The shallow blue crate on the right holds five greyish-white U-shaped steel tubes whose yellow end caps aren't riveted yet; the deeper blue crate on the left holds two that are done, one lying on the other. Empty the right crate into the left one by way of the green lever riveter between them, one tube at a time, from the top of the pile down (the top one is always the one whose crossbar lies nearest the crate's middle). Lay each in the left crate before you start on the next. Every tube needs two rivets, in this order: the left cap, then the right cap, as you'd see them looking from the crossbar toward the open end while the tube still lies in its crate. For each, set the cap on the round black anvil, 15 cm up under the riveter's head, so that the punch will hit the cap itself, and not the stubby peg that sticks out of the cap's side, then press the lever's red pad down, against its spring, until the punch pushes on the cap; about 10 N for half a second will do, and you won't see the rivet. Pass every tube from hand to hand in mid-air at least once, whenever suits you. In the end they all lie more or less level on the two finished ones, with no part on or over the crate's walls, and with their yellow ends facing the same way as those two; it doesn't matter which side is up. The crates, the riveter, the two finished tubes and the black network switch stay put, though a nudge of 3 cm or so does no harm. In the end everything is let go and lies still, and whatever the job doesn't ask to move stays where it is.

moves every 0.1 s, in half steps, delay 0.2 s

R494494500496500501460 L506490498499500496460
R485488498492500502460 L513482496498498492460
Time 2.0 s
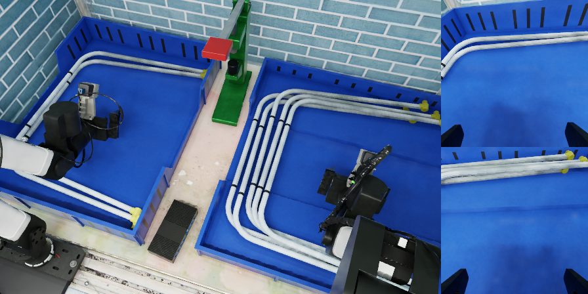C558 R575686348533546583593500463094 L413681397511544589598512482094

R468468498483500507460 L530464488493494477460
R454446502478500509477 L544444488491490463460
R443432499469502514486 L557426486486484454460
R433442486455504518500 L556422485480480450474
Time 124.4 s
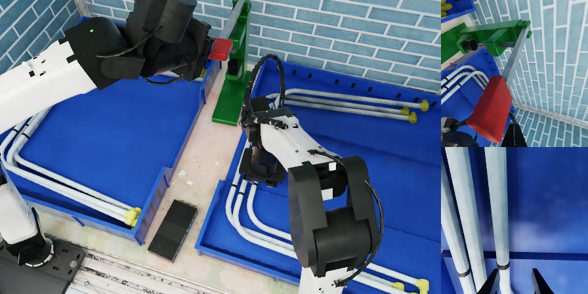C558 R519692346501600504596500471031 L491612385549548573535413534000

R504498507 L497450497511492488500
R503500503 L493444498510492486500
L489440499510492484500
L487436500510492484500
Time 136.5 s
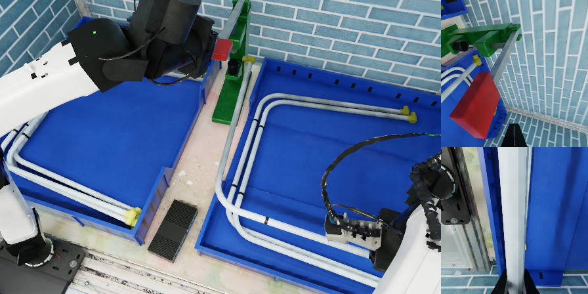C558 R565658292497600497535503594013 L492608384547543577530410532000

R473502508500512500490
R452504515500512500490
R435508518500508500490
R440512515498504501490
R455516510498504501490
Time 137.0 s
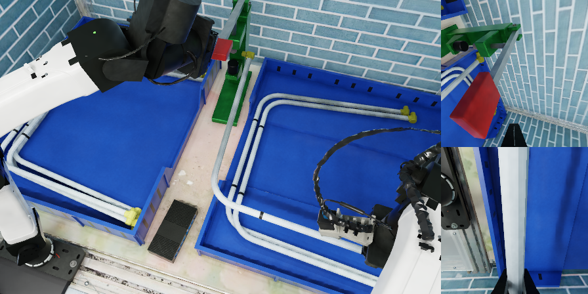C558 R561657294498600499536502593013 L492608384547543577530410532000

R477520507498504501490
R489526506
R497524503 L499530498491500505500
R499520504501502497490 L499560496482500510500
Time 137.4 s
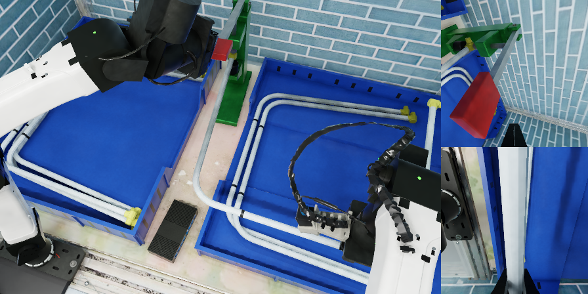C558 R554659296497600498535503594013 L492608384547543577530410532000

R499516504 L500584494477500514500
R500514506 L501604491470502518500
R502512506 L501606489468502518500
R502510506 L498596492469502516500
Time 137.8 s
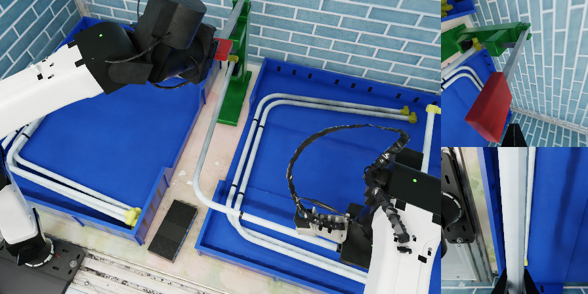C558 R553660295497600497536504593013 L492614384545549575533413536000

R502510506 L495578491475502514500
R502510506 L493580492475502514500
R501508504 L493578492478502515500
R501504504 L493576492478502515500
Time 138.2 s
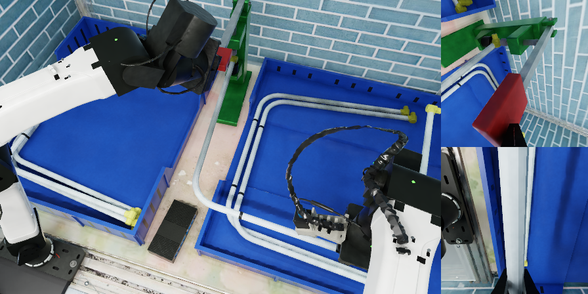C558 R553661295497600497536503593013 L493623384543557570537418544000

L493574492478502515500
L491568492480502515500
L491564490479502513500
L491562490481500512500
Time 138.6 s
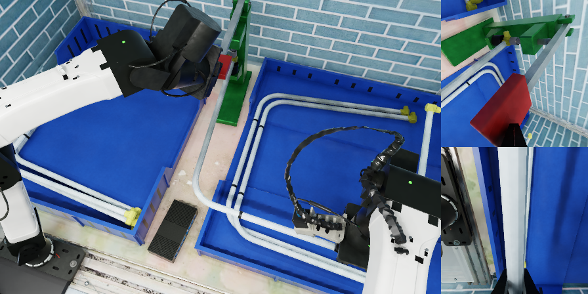C558 R553662296497600498536502593013 L493628384542561567539421548000

L491562490481500514500
L491564490481500514500
L491558490481502514500
L491550490483502512500
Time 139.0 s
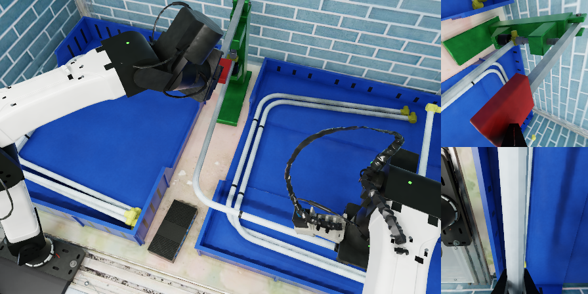C558 R553662296497600498536502593013 L493631384541564565540423550000

L491544490485502511500
L489540491487502511500
L491540490487502511500
L491540490487500511500
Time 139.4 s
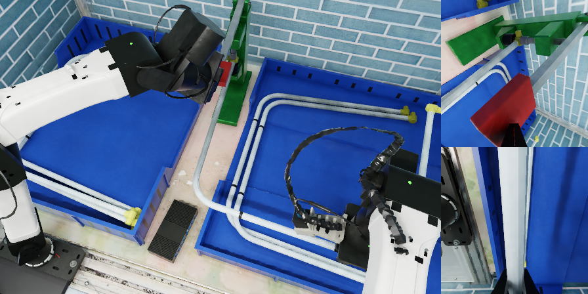C558 R553662296498600498536503593013 L493633384541566563541425552000

L489538491489500512500
L491528490492500509500
L492514494495500506500
L494510494
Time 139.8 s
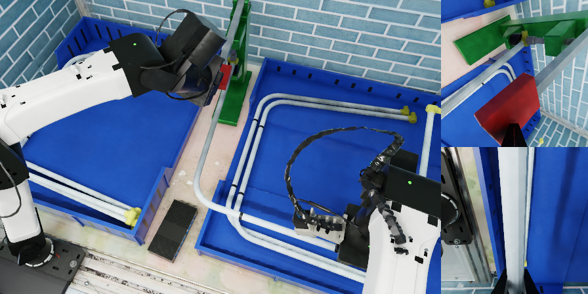C558 R553662295498600497536503593013 L493636383539569561543428554000

L494510494
L494532494488500510500
L493548492481500514500
L493562492476502516500
L493562490478502517500
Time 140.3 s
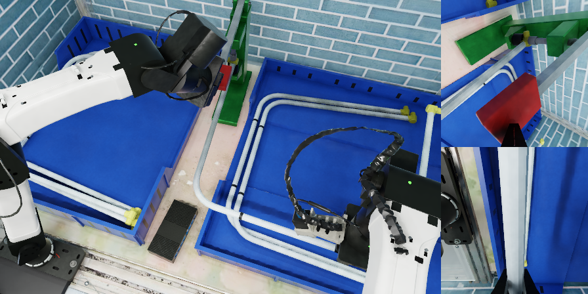C558 R553662295498600497536503593013 L493637383539570560543429555000

L493572490476502518500
L493580490475502520500
L493586490476502522500
L493592490474502523500
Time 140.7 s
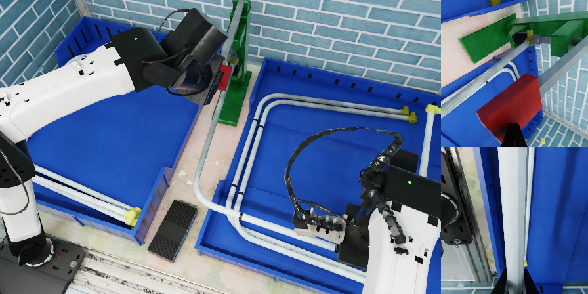C558 R553662295498600497536503593013 L493637383538572557543431558000

L493598490474502523500
L493604490472502525500
L492610488472502525500
L492612488472502525500
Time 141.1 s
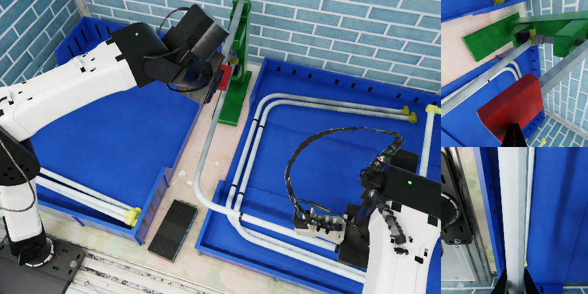C558 R553662295498600497536503593013 L493637383538574555543433560000

L492612488472502525500
L492612488474502525500
L492612488475502527500
L492612488475502527500
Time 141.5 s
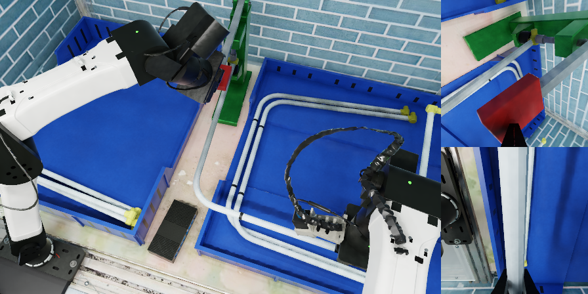C558 R553662295498600497536503593013 L493637383538575554544434561000

L492612488475502527500
L492612488475502527500
L492612488476502524500
L492612488476502524500
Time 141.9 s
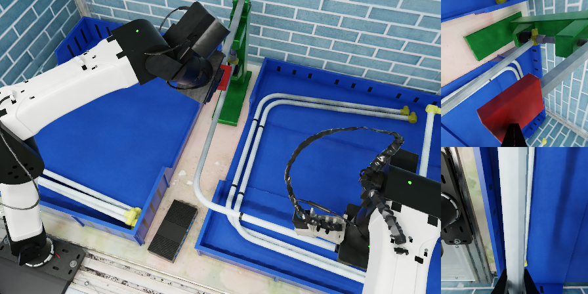C558 R553662295498600497536503593013 L493637383537575554544434561000

L493602490480502523500
L493590490484502522500
L491560492494502514500
L492532494503502510500
L492502496512502505500
L492474496521500502500
L489454499525500499500
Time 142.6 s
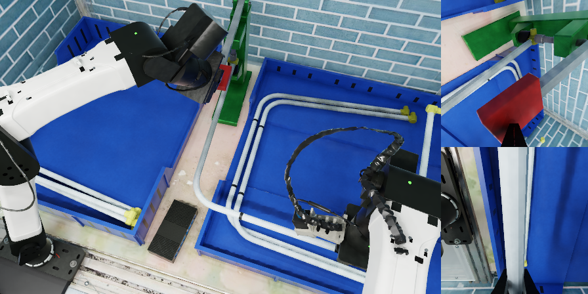C558 R553662295498600497536503593013 L493637383539574555543433560000

L487424500532498494500
L489394499538498486500
L492374500542498480500
R502490499 L489358491543498476500
